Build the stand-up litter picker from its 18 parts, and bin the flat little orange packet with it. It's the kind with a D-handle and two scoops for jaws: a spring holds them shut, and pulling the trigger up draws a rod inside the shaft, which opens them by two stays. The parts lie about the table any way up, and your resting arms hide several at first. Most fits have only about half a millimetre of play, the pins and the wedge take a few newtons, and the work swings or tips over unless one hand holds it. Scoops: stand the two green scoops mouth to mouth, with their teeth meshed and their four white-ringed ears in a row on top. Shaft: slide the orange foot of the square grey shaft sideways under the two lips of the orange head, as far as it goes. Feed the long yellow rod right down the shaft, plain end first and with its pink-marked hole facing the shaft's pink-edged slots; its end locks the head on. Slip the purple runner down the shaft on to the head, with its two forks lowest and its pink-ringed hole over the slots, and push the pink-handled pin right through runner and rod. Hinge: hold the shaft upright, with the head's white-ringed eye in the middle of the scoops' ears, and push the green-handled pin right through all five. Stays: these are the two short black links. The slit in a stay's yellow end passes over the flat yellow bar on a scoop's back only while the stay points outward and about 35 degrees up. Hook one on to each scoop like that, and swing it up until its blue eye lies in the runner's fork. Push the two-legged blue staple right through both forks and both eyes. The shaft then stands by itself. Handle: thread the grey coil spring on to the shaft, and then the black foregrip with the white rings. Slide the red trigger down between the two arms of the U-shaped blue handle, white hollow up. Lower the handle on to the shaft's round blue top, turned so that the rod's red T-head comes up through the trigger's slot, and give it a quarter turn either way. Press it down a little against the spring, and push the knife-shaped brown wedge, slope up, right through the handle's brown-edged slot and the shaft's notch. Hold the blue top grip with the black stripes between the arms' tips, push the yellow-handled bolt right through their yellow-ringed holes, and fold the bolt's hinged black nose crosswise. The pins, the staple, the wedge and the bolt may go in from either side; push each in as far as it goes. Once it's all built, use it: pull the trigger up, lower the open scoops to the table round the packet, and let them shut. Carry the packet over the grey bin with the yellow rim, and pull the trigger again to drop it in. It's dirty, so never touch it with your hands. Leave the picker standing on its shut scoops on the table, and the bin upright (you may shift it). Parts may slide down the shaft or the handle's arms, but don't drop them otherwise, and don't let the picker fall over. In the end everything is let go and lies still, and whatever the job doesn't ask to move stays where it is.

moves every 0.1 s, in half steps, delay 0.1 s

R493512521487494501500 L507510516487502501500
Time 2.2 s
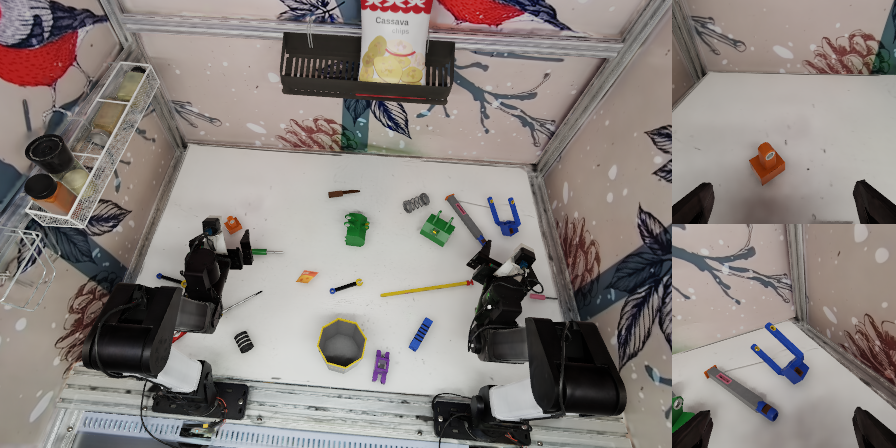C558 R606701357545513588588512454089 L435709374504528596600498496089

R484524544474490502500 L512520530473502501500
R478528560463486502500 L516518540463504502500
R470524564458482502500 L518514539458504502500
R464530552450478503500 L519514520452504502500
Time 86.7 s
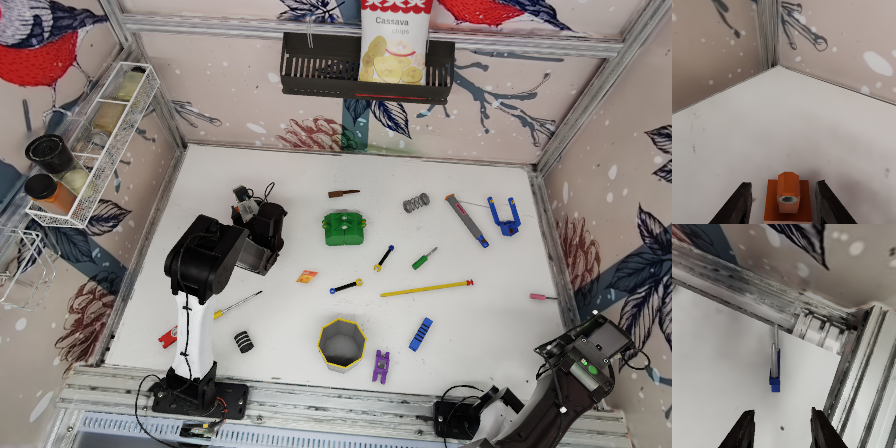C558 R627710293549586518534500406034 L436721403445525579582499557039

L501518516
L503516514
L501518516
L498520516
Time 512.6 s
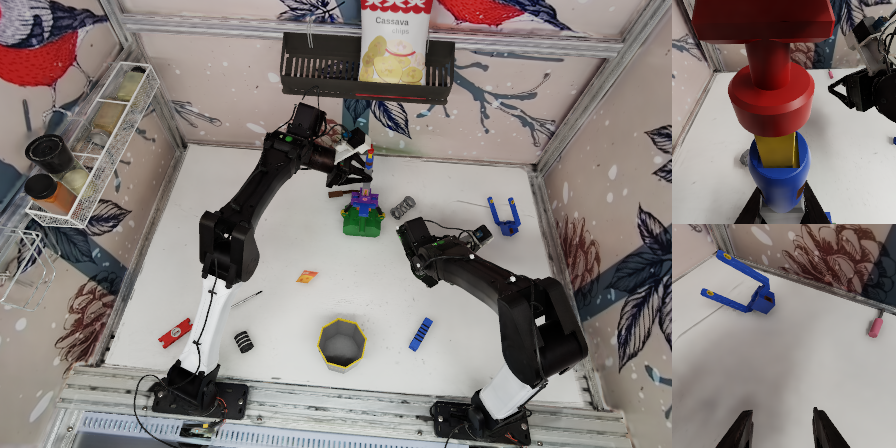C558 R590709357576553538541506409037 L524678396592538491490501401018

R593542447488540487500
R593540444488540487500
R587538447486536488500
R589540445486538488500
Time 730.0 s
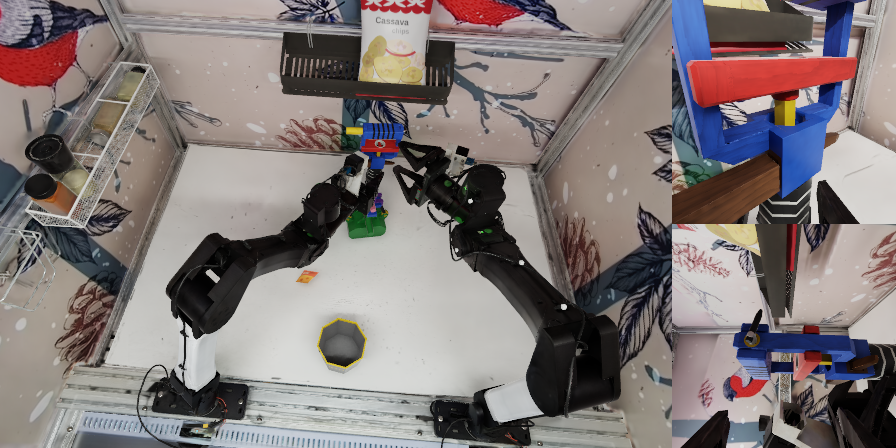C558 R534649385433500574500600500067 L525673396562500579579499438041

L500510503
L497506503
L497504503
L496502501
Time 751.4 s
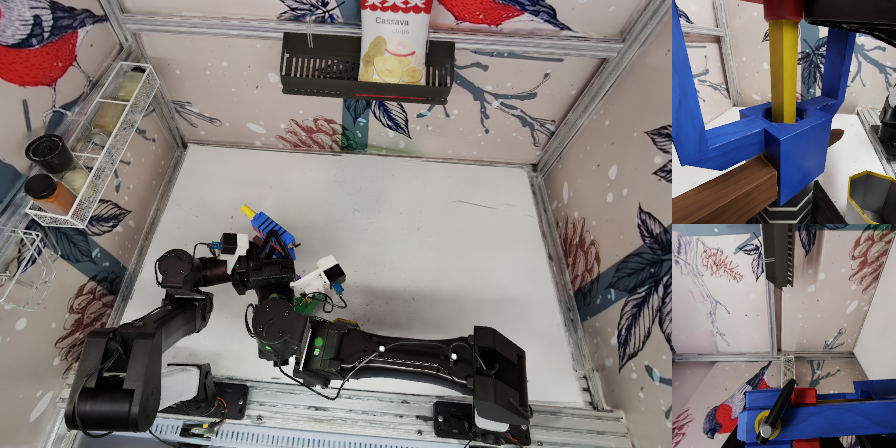C558 R475647335488499599500600501032 L476676339599498517517502401032

R500510500 L499508493
R501508501 L500508494
R500508503 L499508496
R500508503 L500508497
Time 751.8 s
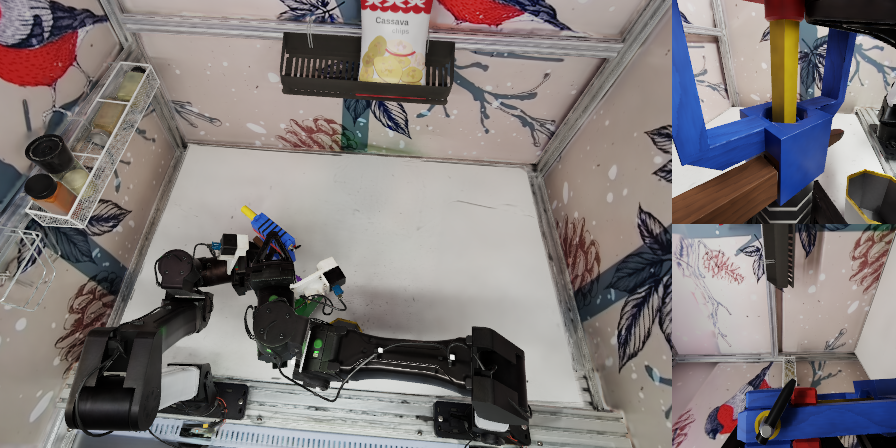C558 R475647335488499599499600501032 L476676339599498516516502401032

R500508503 L500508497
R500508503 L500506497
R500506503 L500506497
R500506503 L500506497
R500506503 L500504497
R500506503 L500504497
R500506503 L500504497
R500506503 L500504497
R500506503 L500504497
R500506503 L500504497
R501504501 L500504497
R501504501
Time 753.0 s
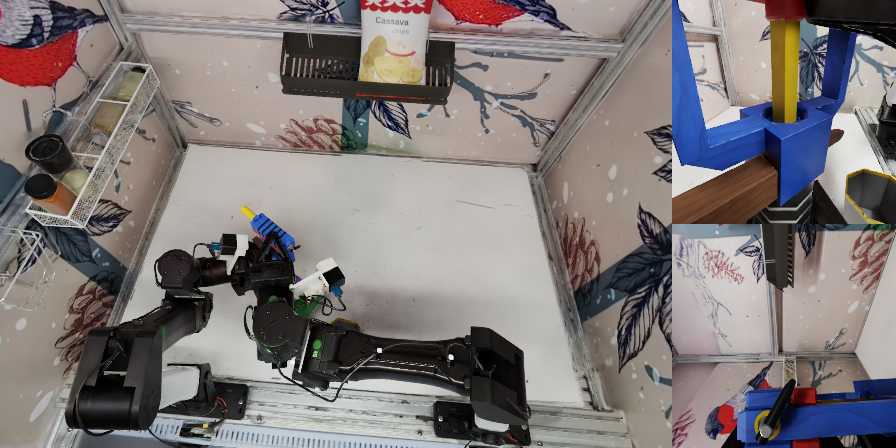C558 R475647335488499599499600501032 L475676339599498516516502401031

R501504501
R500504500
R500504500
R500504500
R501504504 L503502500
R501504507 L503502503
R503504509 L504502504
R504504510 L506502506
R503506509 L506502506
R504508507 L504500504
R503510506499500499514 L506500503
R503514506 L506500503
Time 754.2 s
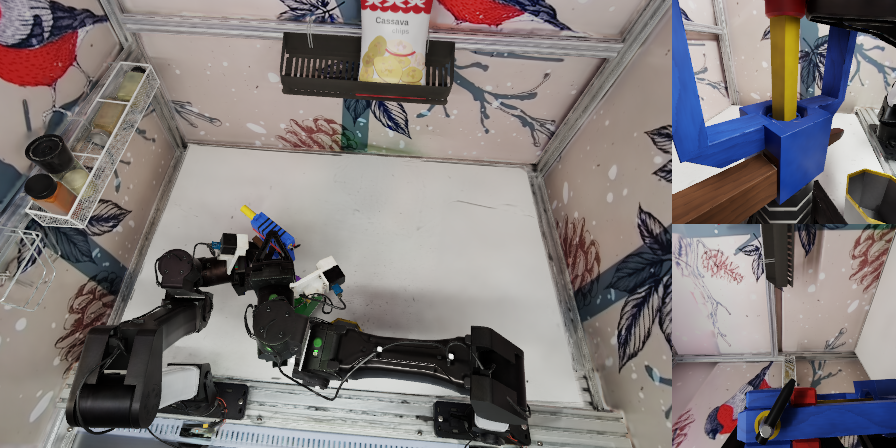C558 R475648335488499599499600501036 L475677340599498517517500401032

R503516506499500499507 L506498500
R504516504 L504494499506504500490
R506518506500502497507 L503494497507504502490
R506516506500502497508 L503492497507502502490
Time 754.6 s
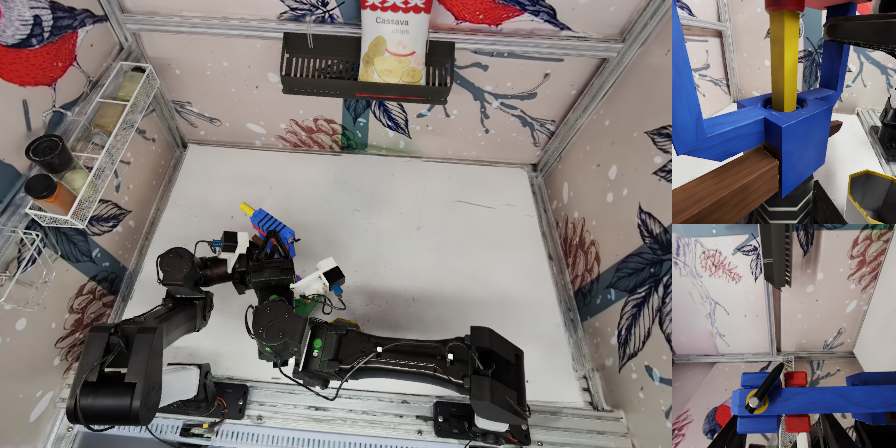C558 R475649335488500599500600500047 L475678341598499517517498402032

R504514507500502500513 L503492494508502500490
R503514506500502500508 L503490494508502500490
R503512506500500500512 L501492496507502499490
R503512506500500500508 L501494496506502500490
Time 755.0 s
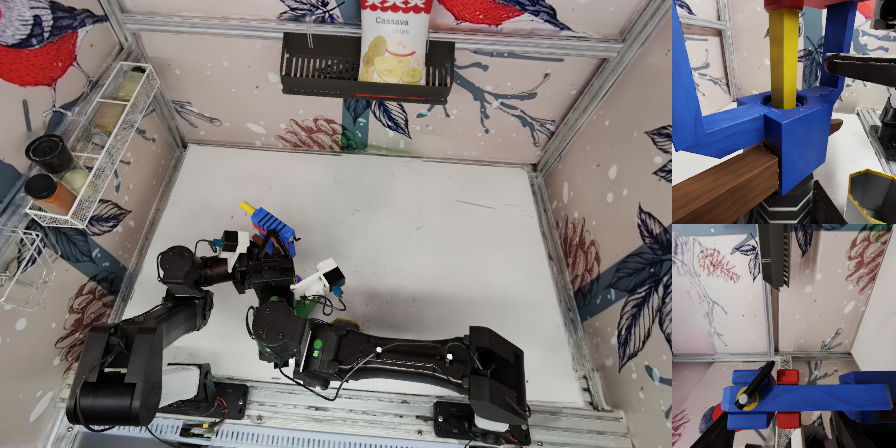C558 R475650335488500599500600500063 L475677341598499517517499402032

R503510506501500501505 L501494496
R503508506 L501496499
R503506506 L501496499
R503504506
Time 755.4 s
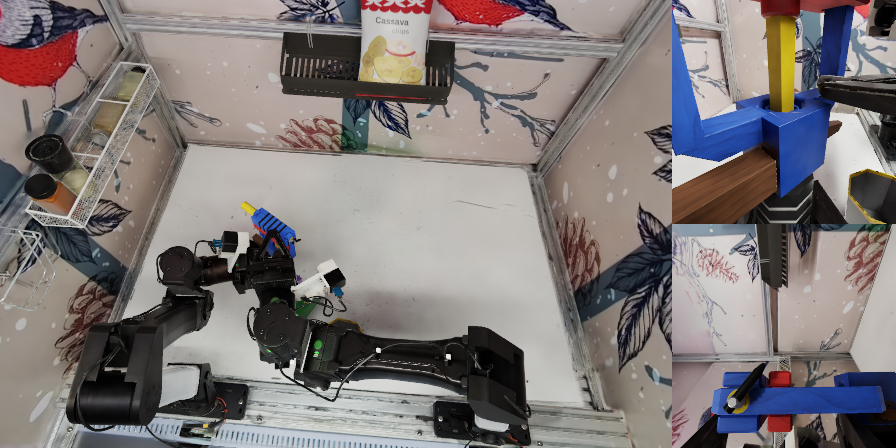C558 R475651335488500599500600500067 L475677340599498517517499401032

R501498504 L501494499
R499496501 L500490500
R499494501 L500488500
R499490501 L499488501
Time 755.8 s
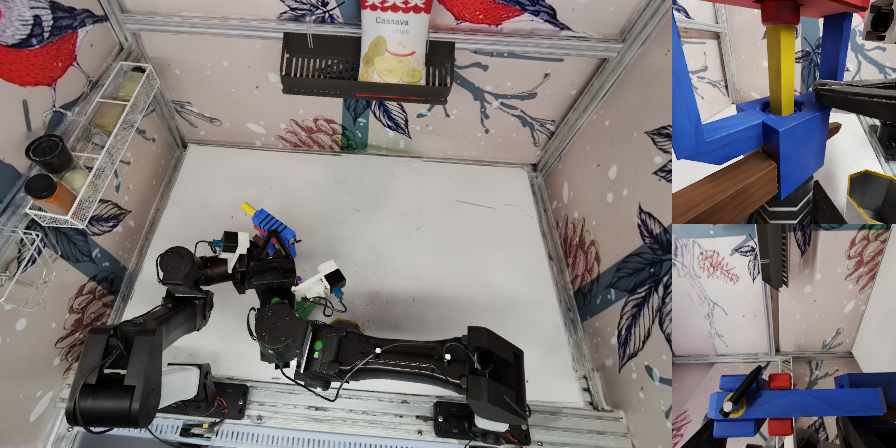C558 R475651335488499599499600501067 L476676340599498516516500401032

R499486501 L499488501
R499484501 L499488504
R499484501 L499488504
R499484501 L499490504
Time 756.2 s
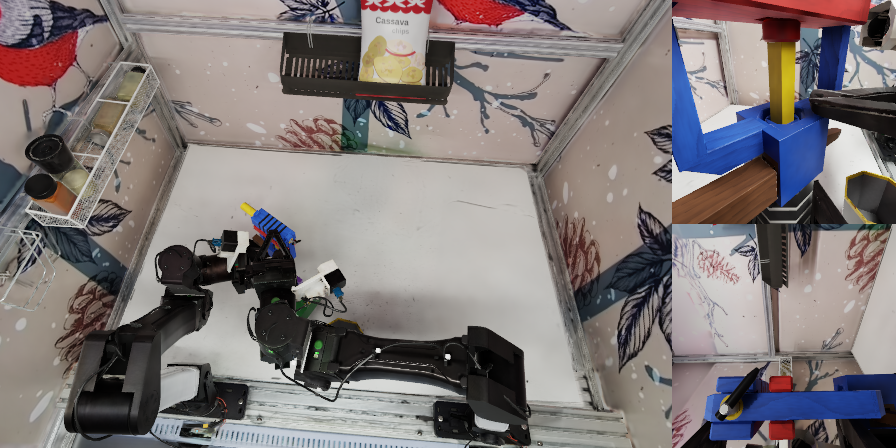C558 R475651335488499599499600500067 L476675340599499516516499401032

R499484501 L499492504
R499484501 L499492504
R499486501 L499492504
R501492501 L499492504
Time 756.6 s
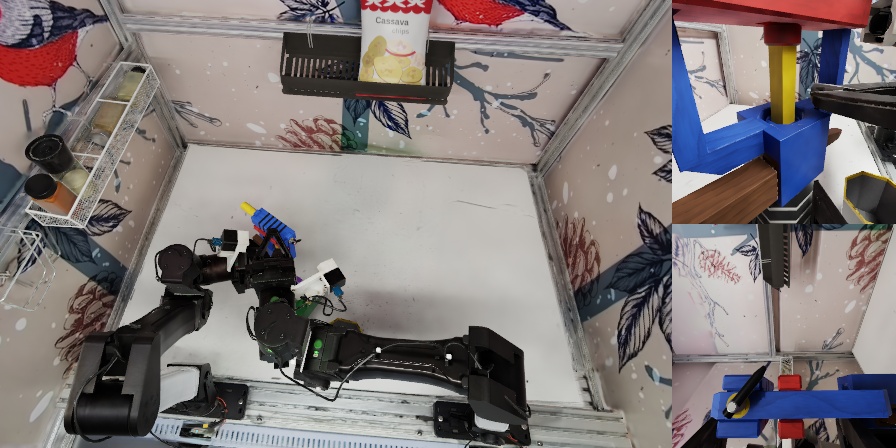C558 R475649335488499599499600501067 L476675340599499516516499401032

L499492504
L499494504
L499494504
L499496504
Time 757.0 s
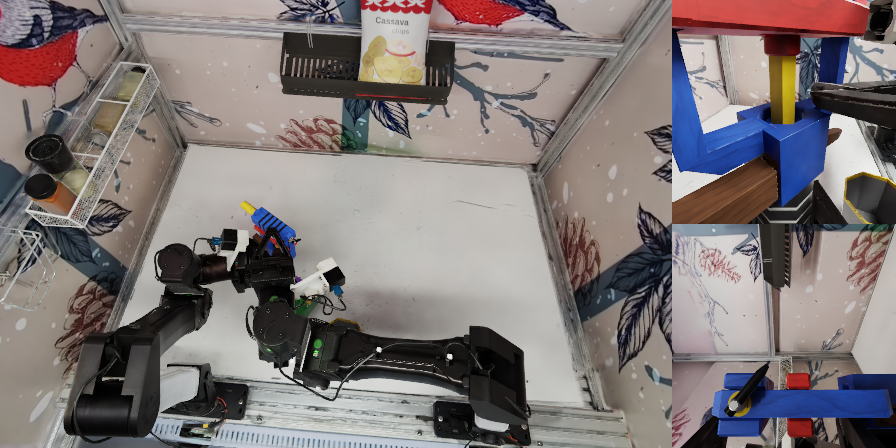C558 R475649335488500599500600501067 L476675340599499516515499401032

L499496504
hold
hold
hold
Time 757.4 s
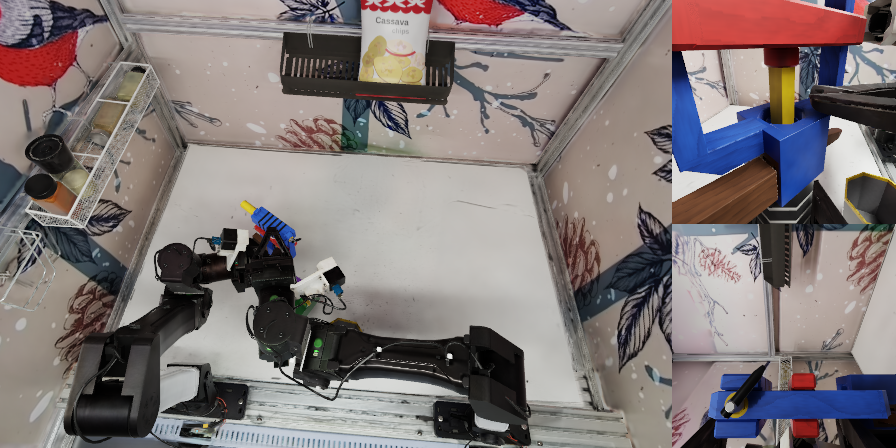C558 R475649336488500599500600501067 L476674340599499515515499401032

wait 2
R501494501 L500498500
R500492503 L500496500
R500490503 L500494500
R501488501 L500492500
R500490500 L500494500
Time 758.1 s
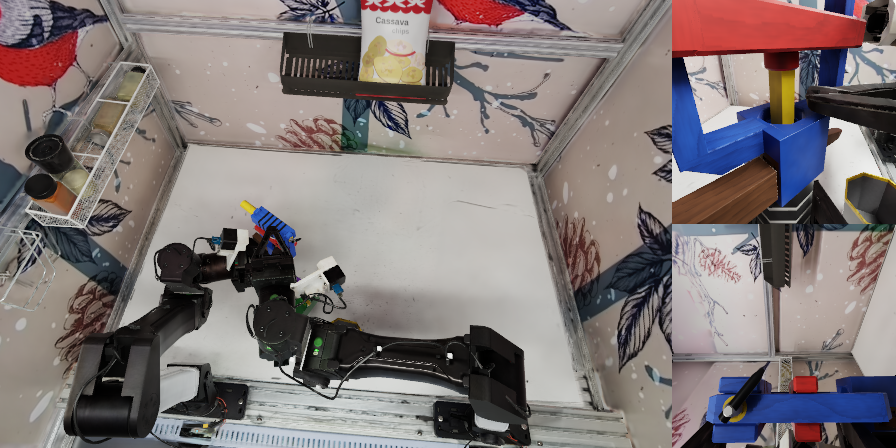C558 R475649336488499599500600501067 L476674340599499515515499401032

R500492500 L500494500
R500492500 L500494500
R500492500 L500494500
R500492500 L500494500
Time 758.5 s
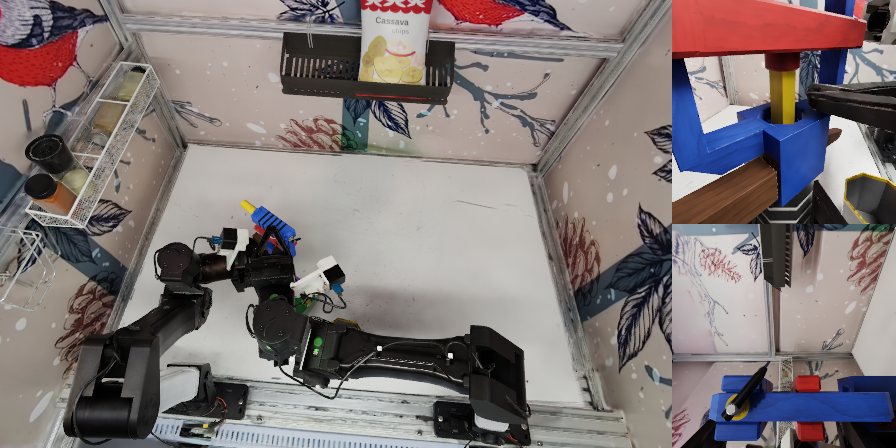C558 R475648336488499599500600501067 L476674340599499515515499401032

R500496500 L500494500
L500494500
L500494500
L500494500
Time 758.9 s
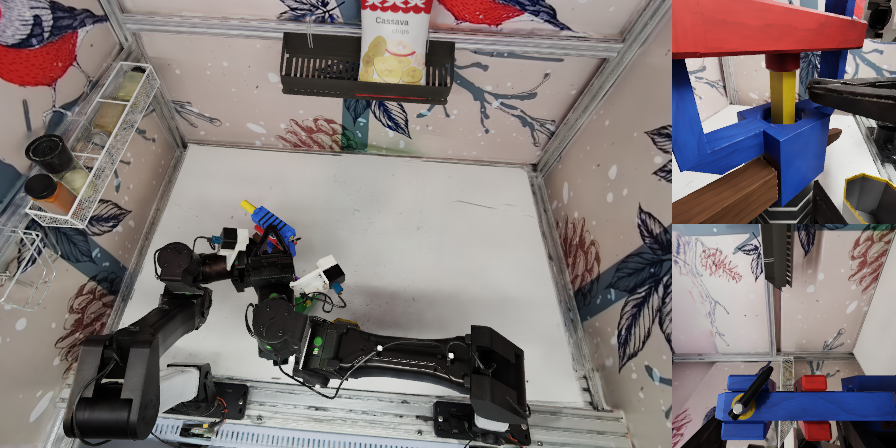C558 R475648336488499599500600501067 L476674340599499515515498401032

L500494500
L500496500
L500496500
L500496500
L500496500
L500496500
L500496500
L500496500
L500496500
L500496500
L500496500
L500496500
R501498499 L500492500
R501496499 L499490501
R501496499 L499490501
R500496500 L500494503
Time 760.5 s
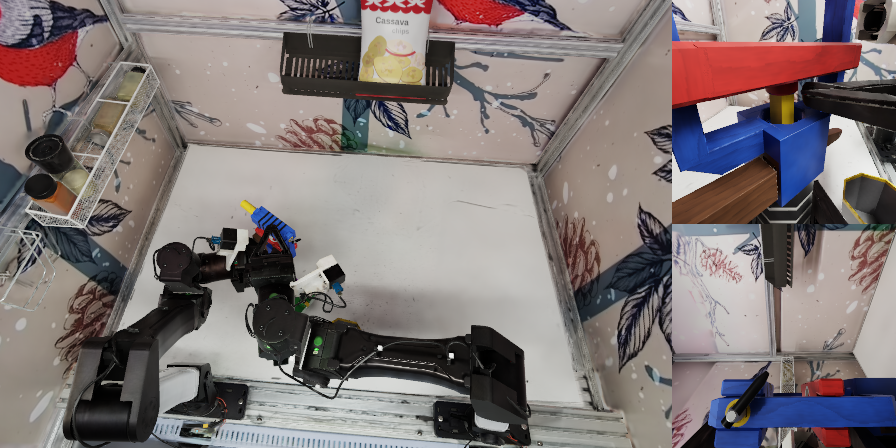C558 R475648336488499599500600501067 L476673339599499515515500401032

L500496503
L500496503
L499496504
L500496503
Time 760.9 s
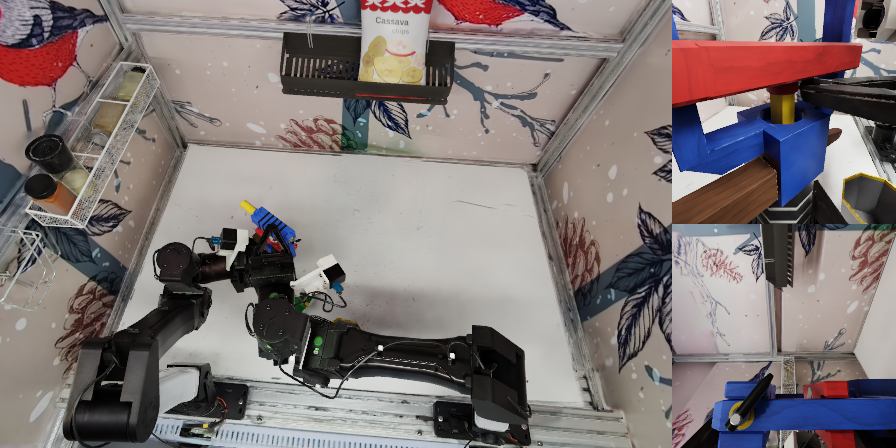C558 R475647336488499599500600501067 L476673339599499514514500401032

L500496503
L500496503
L500498503
hold
hold
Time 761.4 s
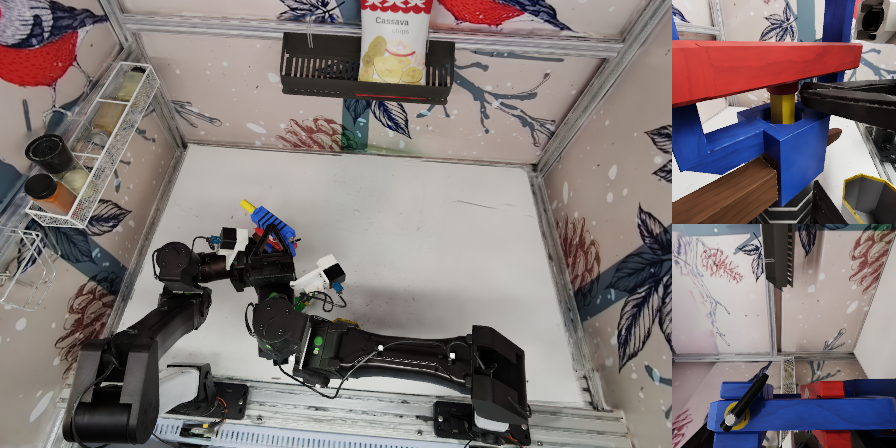C558 R475647336488499599500600501067 L476673339599499515515500401032

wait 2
R500486500 L500486503
R500472500500498500500 L500472503500496500490
R503446500500492500500 L501444501501492499490
R503428500500488500500 L501426501500488500490
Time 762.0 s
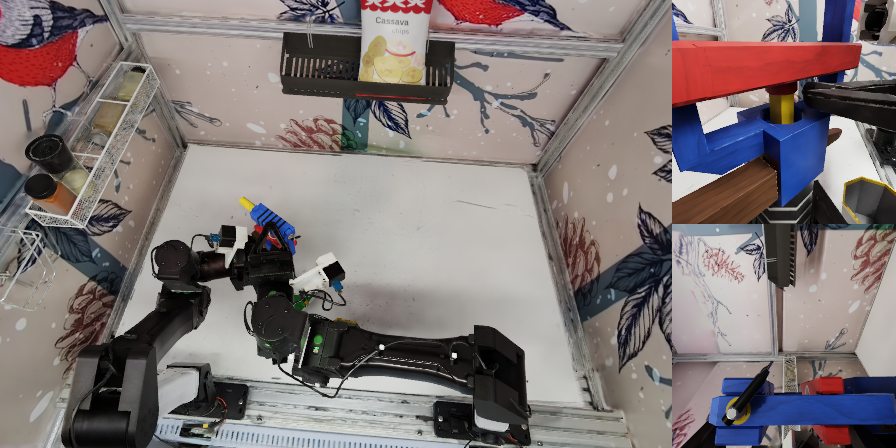C558 R475644336487499599500600501067 L476669339599498516516500401032

R504412499499484499500 L500416503497484500490
R503408500499482499500 L500418506494482500490
R500416500499480493500 L500424508490480501490
R497424503497480491500 L501430510487480501490
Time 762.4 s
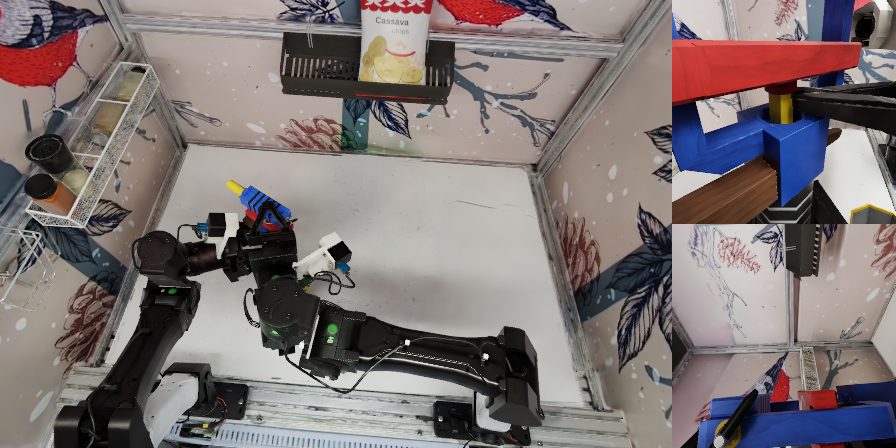C558 R476626336478498598496600501067 L475651339597496525525505403032

R506430494497482491500 L510436502487480501490
R513434482499482493500 L519440490490482501490
R532458461499484493500 L536462471490486501490
R543474447499486493500 L546478456493488501490
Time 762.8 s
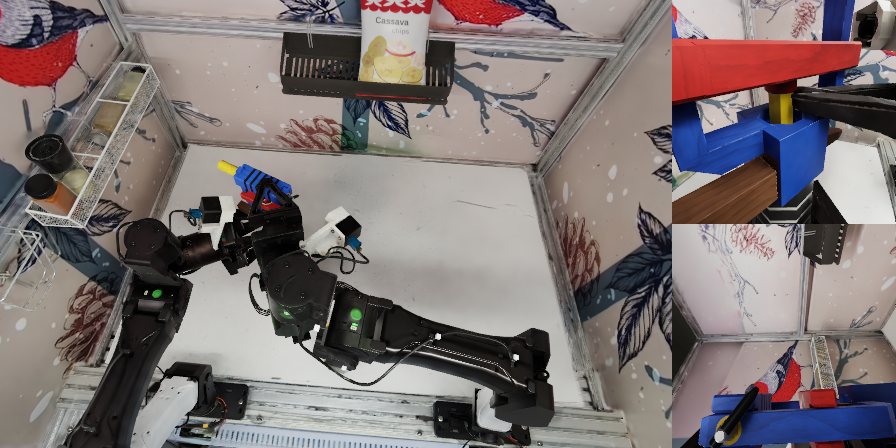C558 R478614334470498596498600501067 L478639337594497534534501406032

R536490457499492496500 L538494464497492503490
R539500451500494497500 L539504463497492503490
R543506450 L543508461499492504490
R536508460500498500500 L537512472499492504490
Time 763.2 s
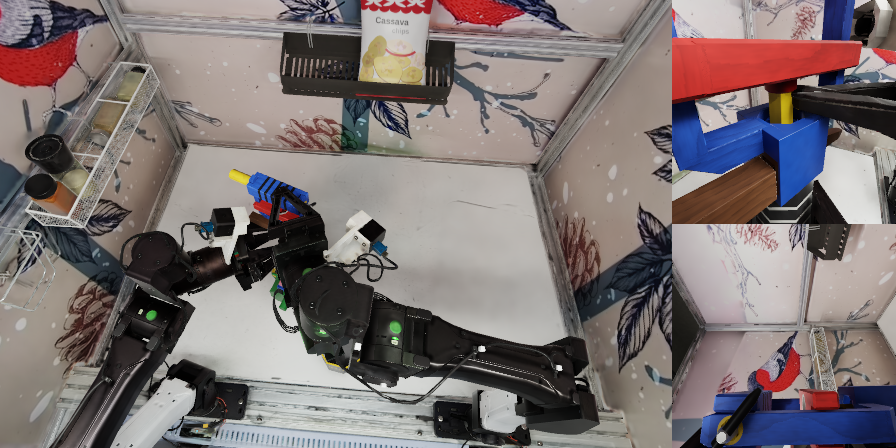C558 R486612327466500594501600500068 L486637328593498537537498407031

R539502454 L536506468503492503490
R542504451500498503500 L542506465504492501490
R553506443 L552508456503492503490
R558502439501498504500 L555506453504492501490
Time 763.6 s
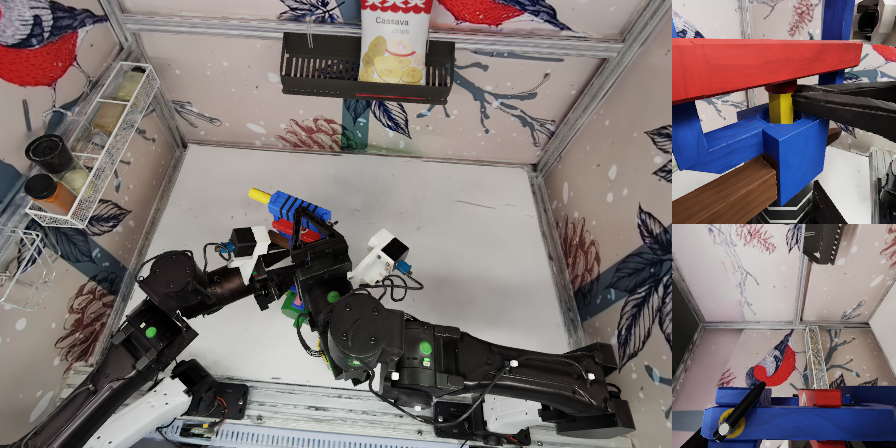C558 R493613318463501593502600500068 L493638320593499538538497407032

R556504440500498506500 L553506457504488501490
R552506447 L550510463506486503490
R542504463 L541508477506486503490
R539506471500504503500 L534504484506488500490
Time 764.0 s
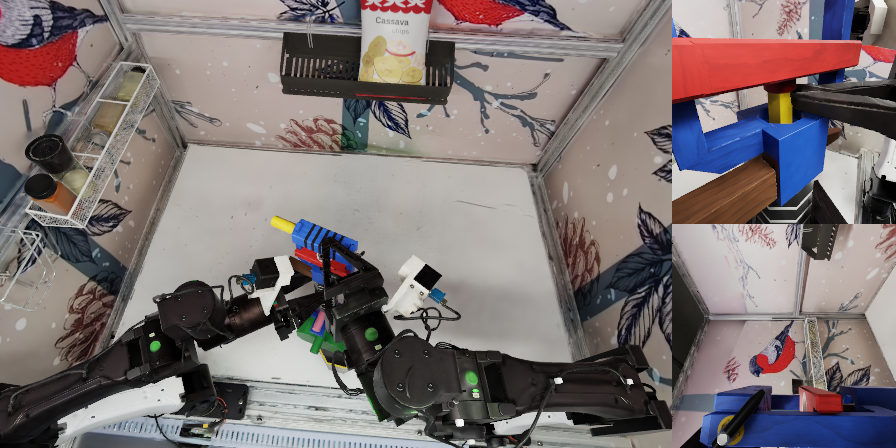C558 R500613308458501591501600500068 L500638310592499539539497408032

R536506477 L531506489506490500490
R534506475 L530504485506492497490
R529502478 L529504486506494497490
R522502482 L524506491504494499490
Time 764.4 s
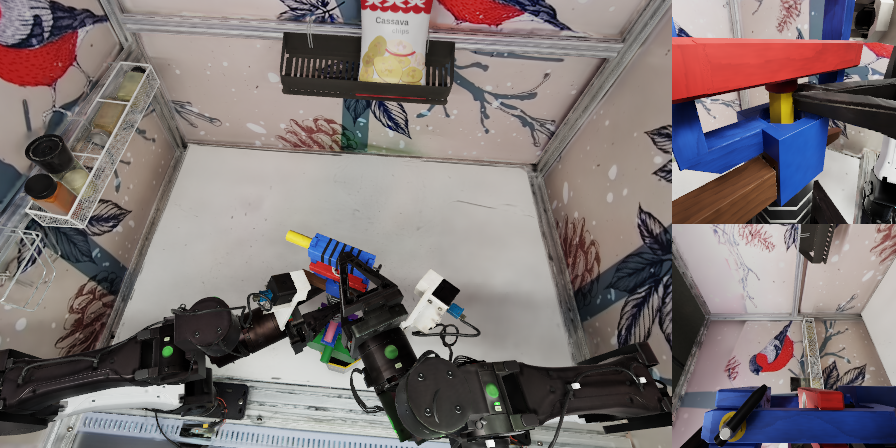C558 R505614304458501591501600500068 L505639306591500542542499409032

R514508489 L517512498
R509512495 L511518503
R506516497 L510522504
R504518499 L510524502
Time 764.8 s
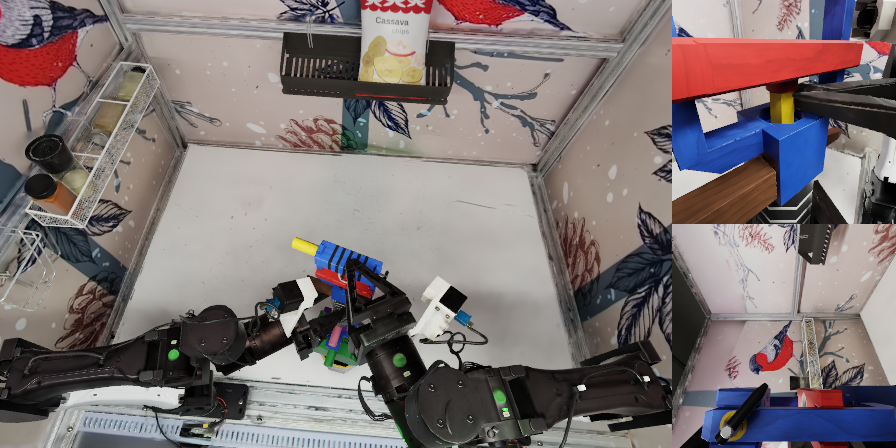C558 R507615303459501591502600500068 L506641306590501543543500410032

R503516497 L508522500
R501508496 L508514500
R501502496 L506508500
L507504499
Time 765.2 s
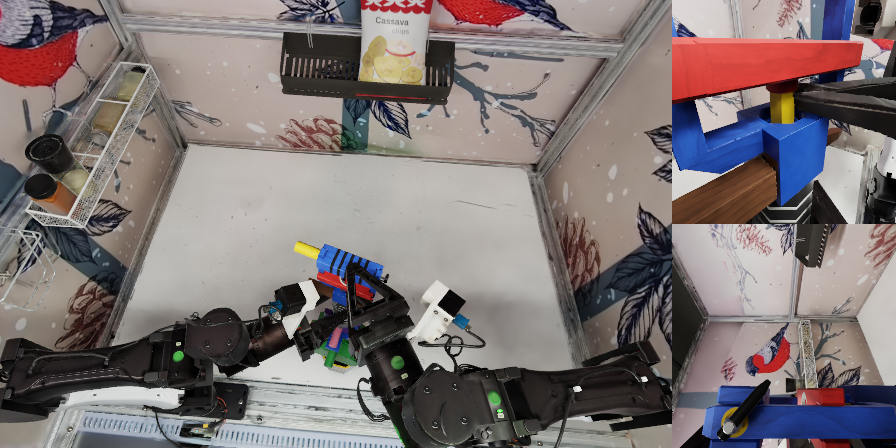C558 R507618303460501591502600500068 L506643306590501544544500410032

L507506499
L506506500
L507506502
L506504500
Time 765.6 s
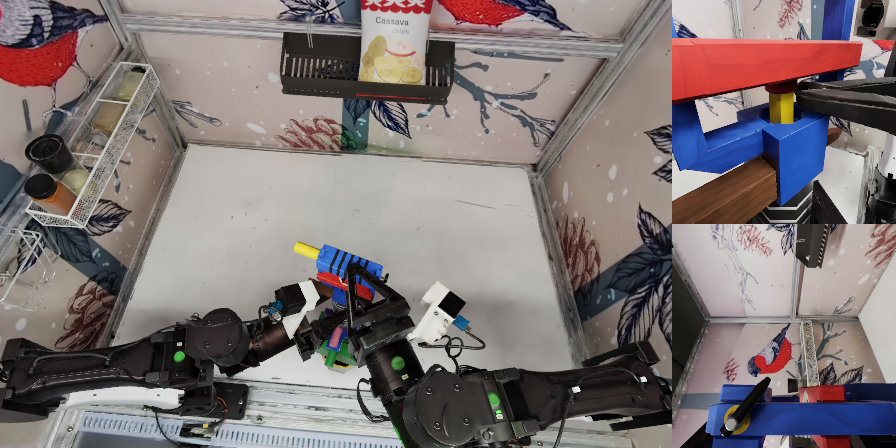C558 R507617303460500592500600500068 L506644306590501545545501410032

L507492496503504494490
L504492496
L504494496
R499504501 L504496496
